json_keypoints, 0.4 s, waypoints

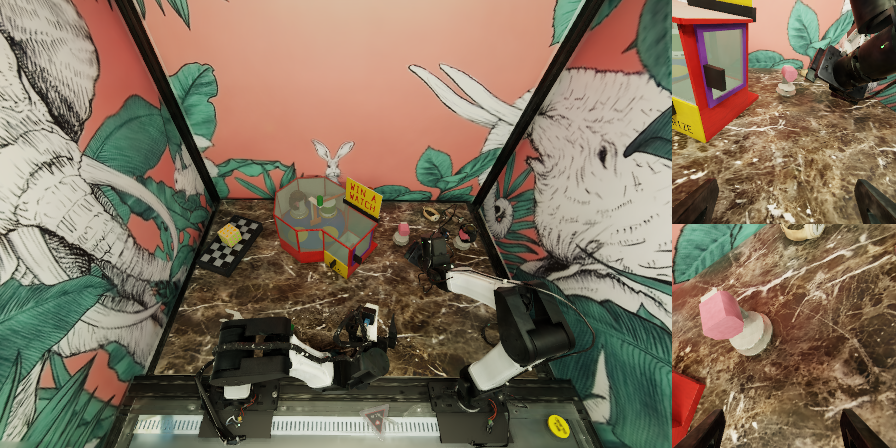R 418 -240 83, 76 -7 -64, -37 -86 -35, 75. L 180 -60 125, 92 -35 -17, -33 -93 15, 91. Camera -122 58 874, 65 0 -76, 1 -100 1
{"right": {"points": [326.5, -232.6, 160.2, 435.4, -199.3, 99.3, 400.5, -281.6, 66.4]}, "left": {"points": [69.7, -17.5, 145.2, 162.0, -111.4, 133.5, 198.5, -7.9, 116.9]}}

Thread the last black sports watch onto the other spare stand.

{"right": {"points": [292.3, -258.5, 184.5, 401.4, -236.0, 116.4, 336.8, -301.0, 69.3]}, "left": {"points": [69.8, -17.3, 145.3, 162.0, -111.6, 133.7, 198.8, -7.4, 117.0]}}
